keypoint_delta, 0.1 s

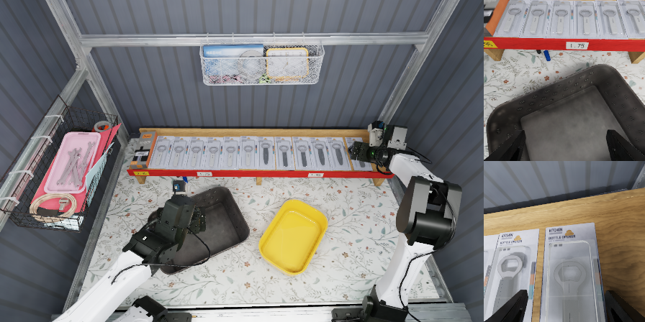R 444 781 664, -11 69 72, 98 20 -4, 76. L -172 723 384, -1 65 76, 100 0 1, 83. Camera 902, -1 78 62, 100 1 0

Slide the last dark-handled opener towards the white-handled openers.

R491497501500501496491502499 L500500500504500500495500499
